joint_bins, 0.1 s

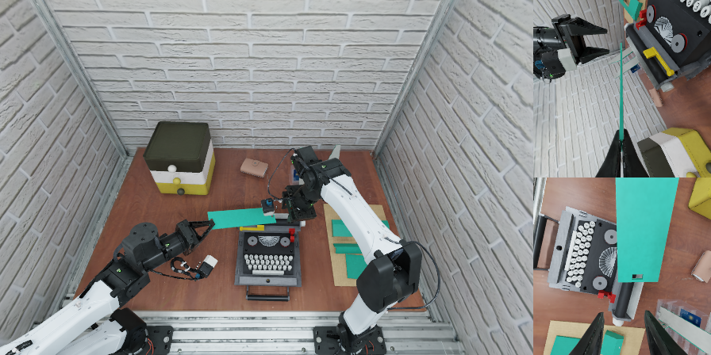R joints 22 94 94 -76 -16 -82, 297 -130 209, 9 35 -93, 95 24 19, 43. L joints -33 46 28 6 16 111, 243 94 236, 64 -74 -21, 9 34 -94, 4. Camera -124 -56 905, 63 -1 -78, 0 -100 1

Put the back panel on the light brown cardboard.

131 130 131 127 129 131 124 128 128 128 128 128 128 0
